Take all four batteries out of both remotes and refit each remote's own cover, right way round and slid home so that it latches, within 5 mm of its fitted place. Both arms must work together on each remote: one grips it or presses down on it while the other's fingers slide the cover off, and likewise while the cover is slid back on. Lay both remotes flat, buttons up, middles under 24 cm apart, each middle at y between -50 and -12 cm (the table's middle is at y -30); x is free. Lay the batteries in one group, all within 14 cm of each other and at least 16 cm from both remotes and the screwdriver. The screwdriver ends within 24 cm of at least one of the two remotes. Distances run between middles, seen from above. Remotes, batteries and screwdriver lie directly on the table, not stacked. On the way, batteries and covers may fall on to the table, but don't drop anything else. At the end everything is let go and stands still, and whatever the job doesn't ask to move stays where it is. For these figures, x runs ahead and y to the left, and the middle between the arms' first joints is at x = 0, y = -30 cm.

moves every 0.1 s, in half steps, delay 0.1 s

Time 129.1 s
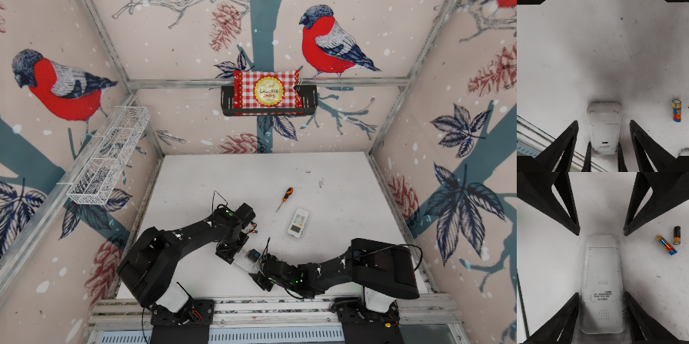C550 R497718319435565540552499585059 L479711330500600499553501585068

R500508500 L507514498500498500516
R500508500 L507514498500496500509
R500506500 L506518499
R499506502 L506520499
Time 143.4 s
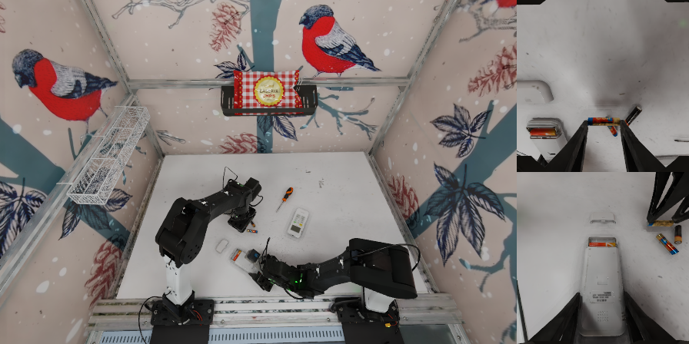C550 R497718319436565541553499585055 L486713356500600500552500585043

L498522509
L498516509
L500512510
L498510509
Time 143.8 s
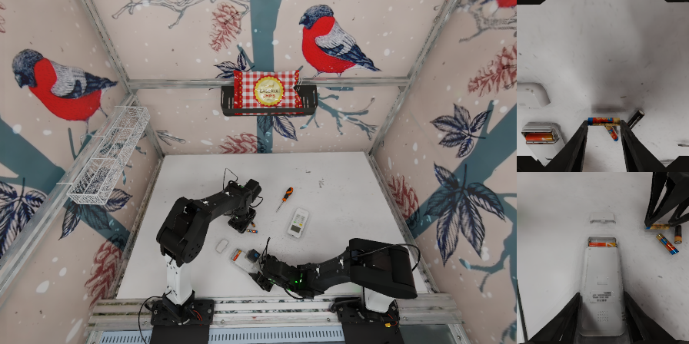C550 R497718319436565541553499585055 L486715356500600499552500585043

L498510509
L497510508
L498508506
L499504504
hold
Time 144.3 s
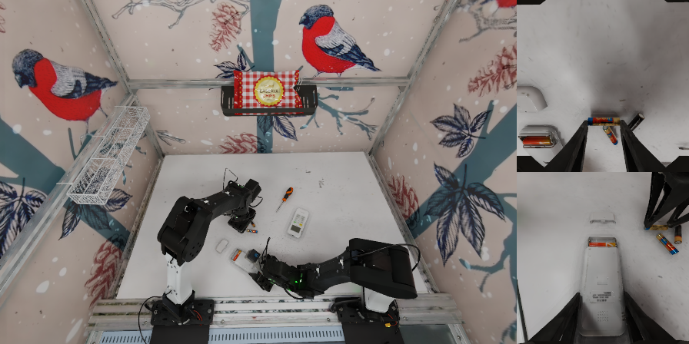C550 R497718319436565541553499585055 L486716357500600500553500585043

hold
hold
hold
L500500500500500500514
L500500500499500502512
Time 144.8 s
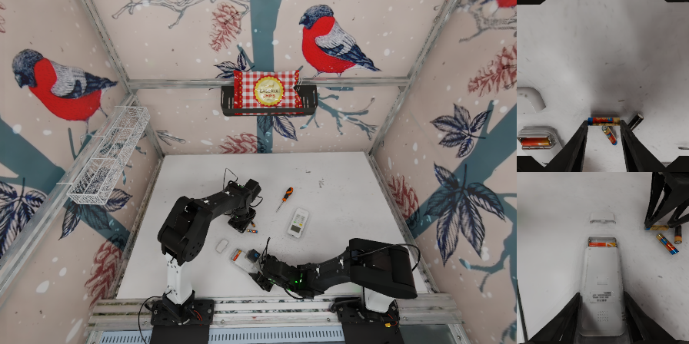C550 R497718319436565541553499585055 L486716357500600500553500585044

L500500500499500502509
hold
hold
L500496503
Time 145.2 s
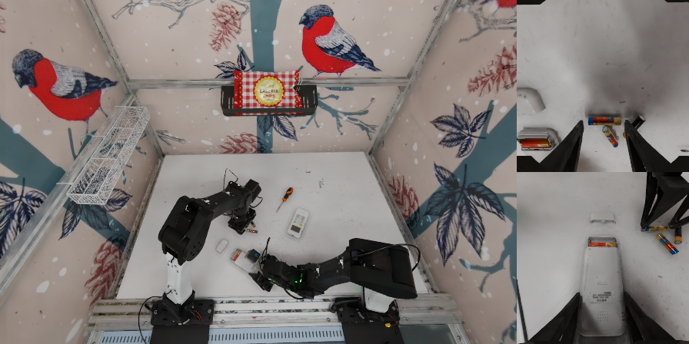C550 R497718319436565541553499585055 L486717357500600499553501585054

L502476501
L502458501
L490444477501500498522
L480438450501500498521
L469448421501500498512
